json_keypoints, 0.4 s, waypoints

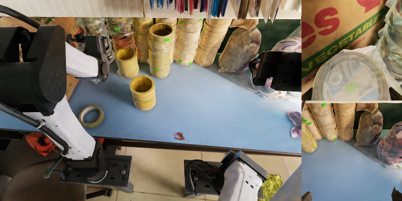R 191 -245 304, 83 0 -56, 0 -100 -1, 92. L 414 326 97, 64 61 -47, 68 -73 -4, 85. Camera -82 -5 552, 56 8 -83, 8 -100 -4
{"right": {"points": [90.9, -245.6, 370.6, 190.9, -189.4, 304.4, 190.5, -301.2, 303.4]}, "left": {"points": [337.3, 253.1, 153.1, 449.4, 287.8, 94.8, 378.2, 365.0, 98.7]}}

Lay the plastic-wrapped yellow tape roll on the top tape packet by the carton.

{"right": {"points": [91.0, -245.6, 370.6, 190.9, -189.4, 304.5, 190.6, -301.2, 303.5]}, "left": {"points": [338.6, 252.4, 145.1, 448.0, 287.6, 86.2, 384.4, 358.5, 87.6]}}
